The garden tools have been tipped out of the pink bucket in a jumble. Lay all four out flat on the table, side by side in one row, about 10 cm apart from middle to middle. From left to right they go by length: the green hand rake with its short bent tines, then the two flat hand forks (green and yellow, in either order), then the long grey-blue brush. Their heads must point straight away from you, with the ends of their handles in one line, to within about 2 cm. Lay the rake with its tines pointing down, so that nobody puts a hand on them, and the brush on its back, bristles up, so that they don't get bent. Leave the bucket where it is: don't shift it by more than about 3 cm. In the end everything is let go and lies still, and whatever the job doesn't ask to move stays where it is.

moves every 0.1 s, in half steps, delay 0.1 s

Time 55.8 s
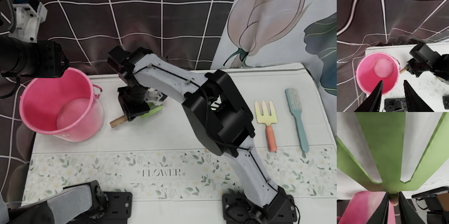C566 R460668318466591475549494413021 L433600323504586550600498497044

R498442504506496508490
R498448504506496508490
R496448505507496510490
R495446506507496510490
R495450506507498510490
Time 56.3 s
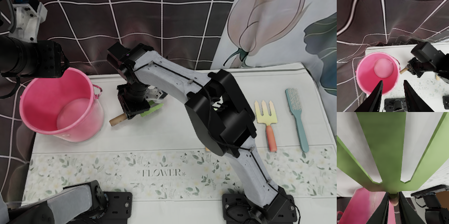C566 R461665318466591475550495413021 L433600323504586550600498497044

R495458506506498508490
R497476502504498505490
hold
R500508497
R500510497
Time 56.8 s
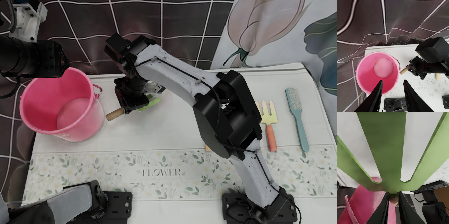C566 R460658319463590478551500414021 L433600323504586550600498497044

R500510497
R500510497
R500510497
R502510499
R502510499
R502510499
R503510498
R503510498
R502508499
R500504500
R500504500
hold
R498504501
R526504498504492499490
R552506496510482497490
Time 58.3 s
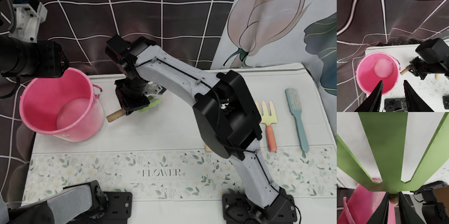C566 R460659318463590477551499414021 L433600323504586550600498497044

R600504491517468493490
R628480492527456493490
R650460491530442493490
R664458486527430490490
R671468478519422489490
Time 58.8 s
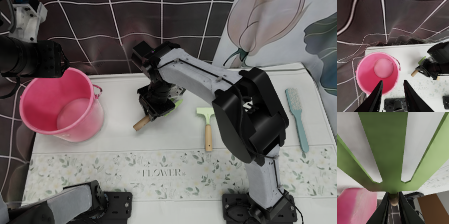C566 R482662315474593475568500426021 L433600323504586550600498497044

R676480469509416486490
R675484465500414487490
R674482463496410491490
R672480467490410497490
R673478469487410502490
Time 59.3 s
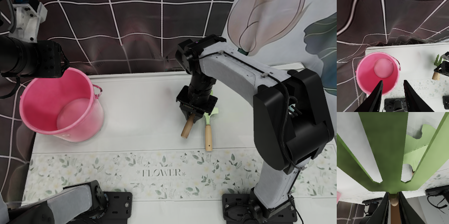C566 R514661312490594469592497462021 L433600323504586550600498497044

R670488471484422505490
R669498467482434506490
R631530475486454505490
R592558487495470504490
R547566490496478501490
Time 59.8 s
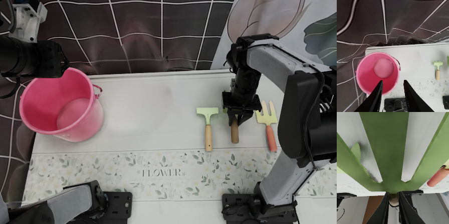C566 R545664310497591458600500492021 L433600323504586550600498497044

R521566492496484501490
R510548493496488498490
R507530490496492498490
R505512494498494497490
R507506492496496495490
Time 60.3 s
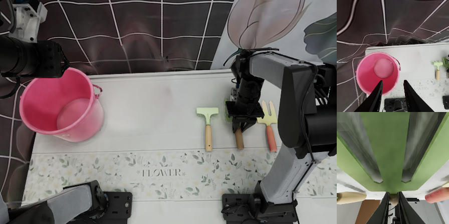C566 R549674308498590456600502499021 L433600323504586550600498497044

R506502491495496496490
R504502489495496496490
R504502489495496496490
R504502489495496496490
R507500490495498496490
R506500491495498496490
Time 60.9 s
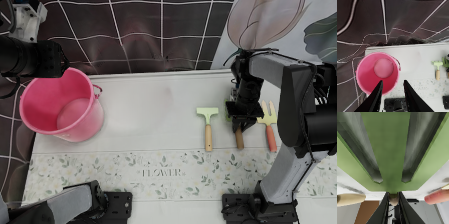C566 R549674308499590456600501500021 L433600323504586550600498497044

R502498493
R501498492
R501496494
R501496494
R499498496
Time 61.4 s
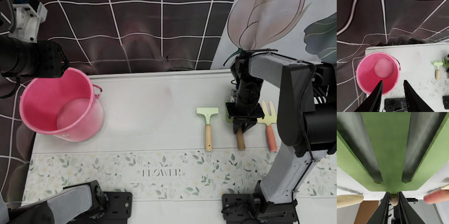C566 R550675307500589455600500500021 L433600323504586550600498497044

hold
hold
hold
R500498500500500500525
R500498500500500500525
R500478493497500500521
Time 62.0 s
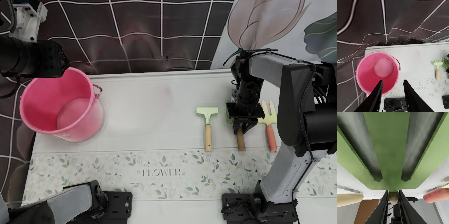C566 R550674307501589454600500500034 L433600323504586550600498497044

R500462487493500500500
R500434497501500502500
R499410516514500502500
R507396532548500507500
R515390537574500513500
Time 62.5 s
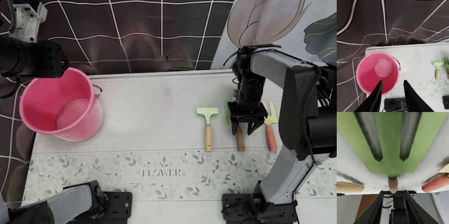C566 R550667305501588453600500501044 L433600323504586550600498497044

R525398527587498510500
R529412523590500508500
R532428523588498502500
R536430525588498497500
R539432526581500495500
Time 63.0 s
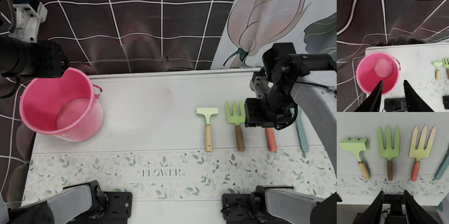C566 R555648304496600500600504502044 L433600323504586550600498497044

R539432523574500493500
R535440527558502492500
R529450529547502493500
R519464533534502495500
R512474533525500497500
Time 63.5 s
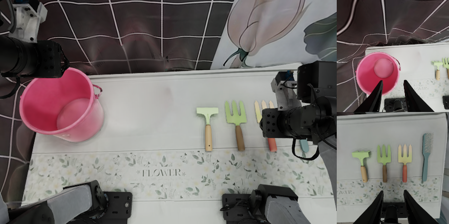C566 R561638302500595531600500500044 L433600323504586550600498497044

R508478534520500497500
R505480534520500497500
R505480534522500499500
R505480534522500499500
R505480531519500499500
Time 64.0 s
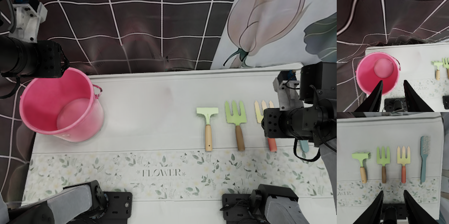C566 R562637303500594535600499500044 L433600323504586550600498497044

R505484524514500499500
R502490516510500500500
R500492510506500501500
R498496504
hold
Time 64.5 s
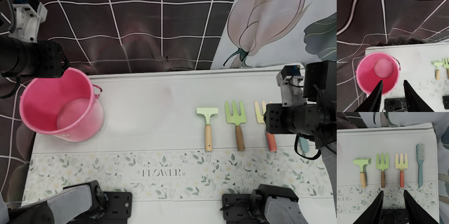C566 R562635306501591541600498500044 L433600323504586550600498497044

hold
hold
hold
hold
hold
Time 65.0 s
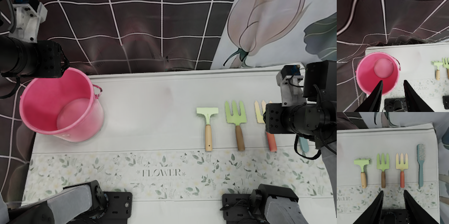C566 R562635306501591541600499500044 L433600323504586550600498497044

hold
hold
hold
hold
hold
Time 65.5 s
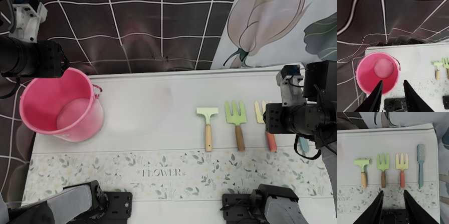C566 R562635306501591541600499500044 L433600323504586550600498497044

hold
hold
hold
hold
hold
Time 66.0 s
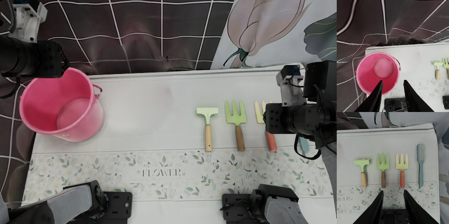C566 R562635306501591541600499500044 L433600323504586550600498497044

done
